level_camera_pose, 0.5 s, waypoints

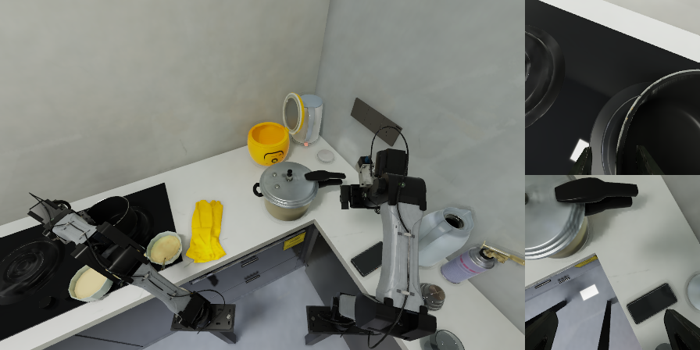R 280 575 397, 0 86 51, 100 1 -1, 92. L -708 751 404, -48 78 40, 64 0 77, 38. Camera 893, -2 75 66, 100 2 0
R570644349500586551600501499092 L323688351452578540564500577038

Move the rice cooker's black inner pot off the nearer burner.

L323691352452578541564500577038
